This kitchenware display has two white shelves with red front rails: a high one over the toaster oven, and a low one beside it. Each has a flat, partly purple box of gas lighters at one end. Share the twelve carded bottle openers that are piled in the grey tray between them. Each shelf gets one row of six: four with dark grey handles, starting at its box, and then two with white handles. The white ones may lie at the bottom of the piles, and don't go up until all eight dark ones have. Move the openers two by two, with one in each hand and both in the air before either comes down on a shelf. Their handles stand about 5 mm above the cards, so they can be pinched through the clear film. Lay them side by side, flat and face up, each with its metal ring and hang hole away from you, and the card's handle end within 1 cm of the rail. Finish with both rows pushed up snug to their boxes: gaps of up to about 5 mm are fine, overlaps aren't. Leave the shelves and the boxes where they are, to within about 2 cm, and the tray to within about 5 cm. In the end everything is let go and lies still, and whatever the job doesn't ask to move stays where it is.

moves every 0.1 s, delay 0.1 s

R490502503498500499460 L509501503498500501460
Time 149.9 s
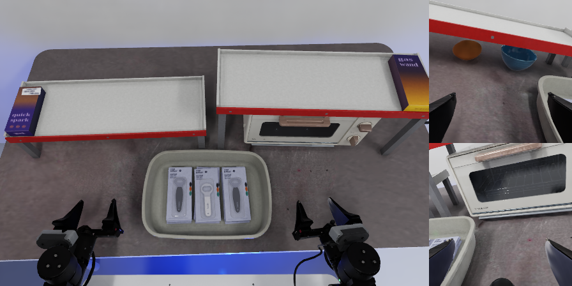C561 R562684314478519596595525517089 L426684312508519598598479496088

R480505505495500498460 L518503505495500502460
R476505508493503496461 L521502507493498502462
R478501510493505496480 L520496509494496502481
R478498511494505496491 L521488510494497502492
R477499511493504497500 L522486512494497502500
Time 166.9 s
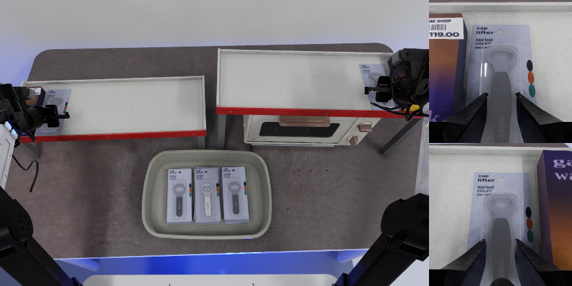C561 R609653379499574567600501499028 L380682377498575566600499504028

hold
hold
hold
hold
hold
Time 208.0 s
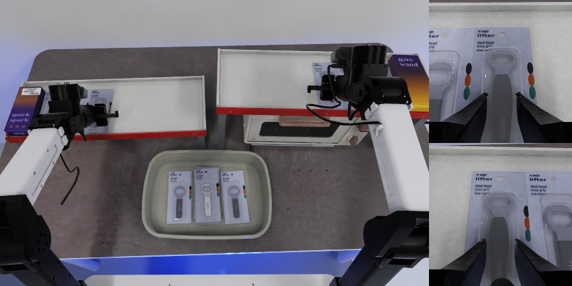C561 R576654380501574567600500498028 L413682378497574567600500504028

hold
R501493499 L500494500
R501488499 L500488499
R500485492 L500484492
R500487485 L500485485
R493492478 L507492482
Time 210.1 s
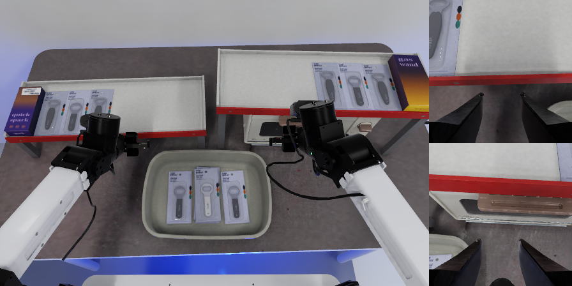C561 R551661348500576564600499501036 L438678352497576565600501503036

R479527486 L521513481
R487517492 L514509487
R486516492501500500500 L512510488499499500500
R484520490500500500500 L515513486
R479527486499499500500 L519517482
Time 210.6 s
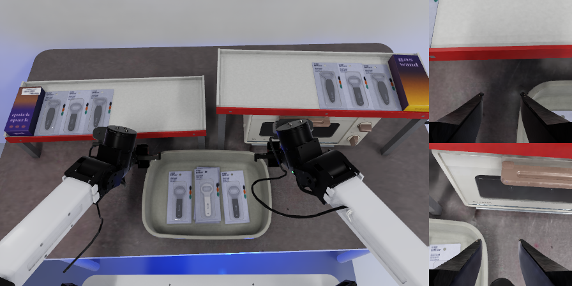C561 R542673341498578562600499504036 L447683345497578563600502502036

R487518491 L513511488
R486517492500500501500 L512510489500498499500
R484521491 L515513487
R479527486499499500500 L519517483498499500500
R487518491 L512512488
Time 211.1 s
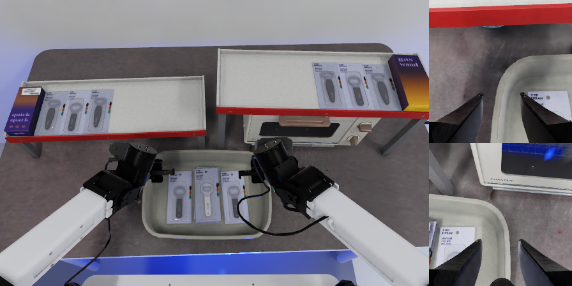C561 R532685335497580560600499507036 L456690337498579561600502501036

R487517492 L511512488
R484521490501501500500 L514515485
R479528486 L519517483499499499500
R487518492500500500500 L512511489
R488517493 L511511489
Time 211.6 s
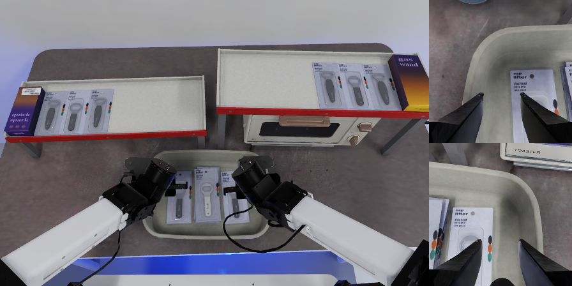C561 R524695330496581559600499508036 L462696331498580560600501501036

R486518492 L512512488
R485521489 L513514487
R489516493 L509510490
R493512495 L507508492
R494510496 L505507493
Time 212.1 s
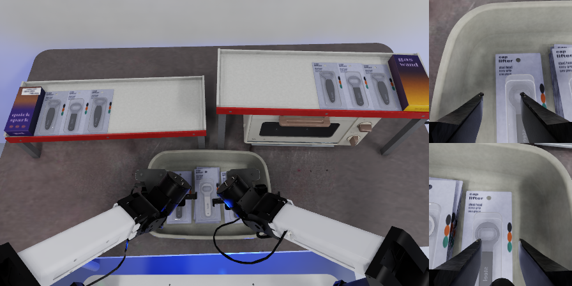C561 R518703325496581559600499508036 L468701326498580560600501501036

R496508496 L504506494
R497506497 L503505495
R498506497 L503505496
R499506498 L502505496
R499506498 L502505496
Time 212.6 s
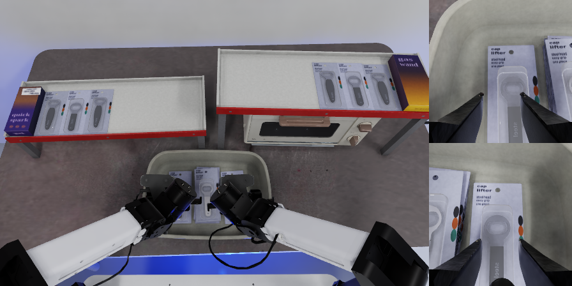C561 R515706324496581559600499508036 L470703324498580560600501501036

R498505498 L502504496
R500504498 L500503497
R502502499 L499502499
R503500500 L498502499
R503500500 L498501499
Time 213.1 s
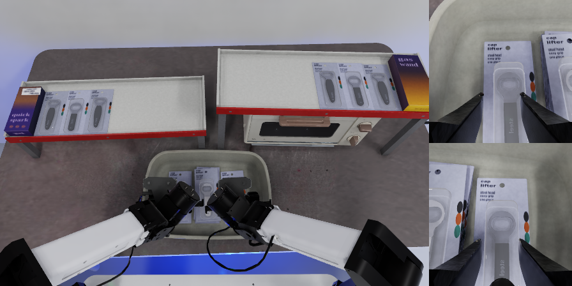C561 R514707323496580559600499508036 L471703324498580560600501501036

R503500500 L498501499
R502500500 L498501499
hold
hold
hold
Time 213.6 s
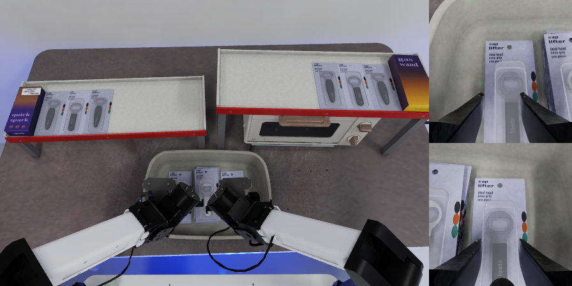C561 R515707323497580560600499507036 L471704324497580561600501502036

R501510500500499500500
R501521500
R500521500
R498515501
R498508502
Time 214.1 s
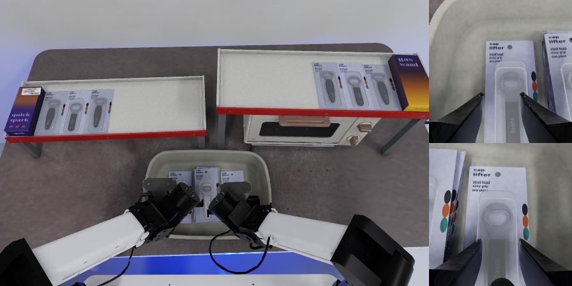C561 R515714323497580560600498508036 L471704324497580561600501502036

R499506501
R499503501499499500465
R500502500499499500465
R500502499499499500478
R500502499499499500484
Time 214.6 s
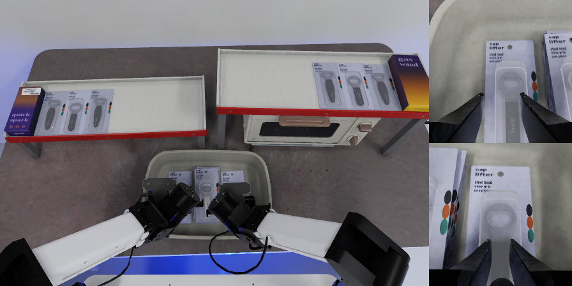C561 R515714324496580560600499508018 L471704324497580561600501502036

R503487500499499500484
R506472501499499500484
R507461503
R503474503
R506477502
